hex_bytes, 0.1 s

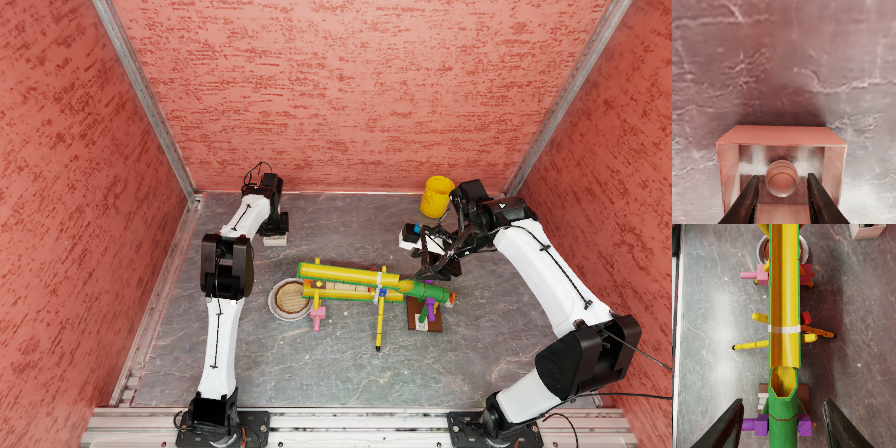R 192 647 407, -58 81 6, 8 -1 100, 53. L -188 855 658, -1 96 26, 100 -1 8, 35. Camera 883, 1 77 63, 100 -1 0

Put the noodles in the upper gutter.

8008008008008008006E57FC8007FA800800800A49
